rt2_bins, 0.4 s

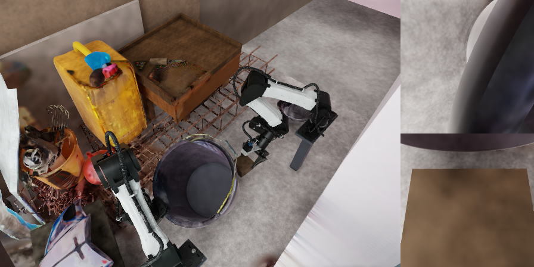R 158 -190 114, 8 68 -73, 99 -13 -1, 71. L 219 253 184, 1 -61 -79, -11 -79 61, 22. Camera -176 461 1188, 44 -44 -78, -71 -71 0

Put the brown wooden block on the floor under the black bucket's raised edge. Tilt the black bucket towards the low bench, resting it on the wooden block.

0 129 140 92 138 126 128 118 128 128 128 128 128 128 255
